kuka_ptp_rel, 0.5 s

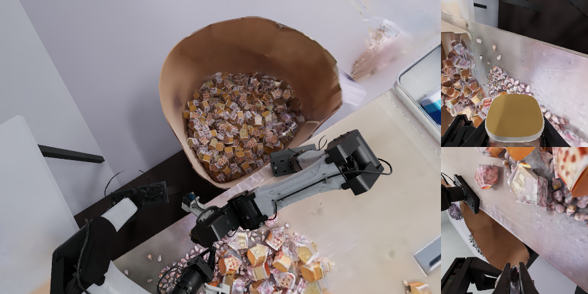R joints 28 102 74 -69 -44 -4, 207 -65 137, -39 58 -72, 34 -63 -70, 11. L joints -73 90 57 -13 -7 80, 146 -91 138, 32 -62 -72, -37 61 -70, 54. Camera -6 12 816, -15 3 -99, 21 98 0

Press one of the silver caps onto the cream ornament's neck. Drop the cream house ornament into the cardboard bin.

R: PTP_REL {A1 0.06, A2 -0.11, A3 -0.14, A4 -5.94, A5 0.51, A6 0.33}
R: GRIP(0.0)
L: PTP_REL {A1 2.13, A2 -0.02, A3 0.23, A4 -0.91, A5 -3.14, A6 0.26}
L: GRIP(12.8)
